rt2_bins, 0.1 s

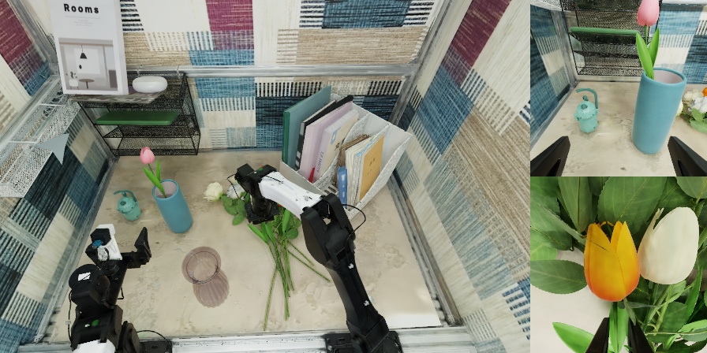R 373 -46 45, 3 -2 -100, 24 -97 2, 20. L 265 324 197, 100 1 -10, 1 -100 0, 92. Camera -109 -34 886, 63 -3 -78, -4 -100 0

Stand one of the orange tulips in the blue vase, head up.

0 128 128 126 128 127 128 199 128 128 128 128 128 128 0
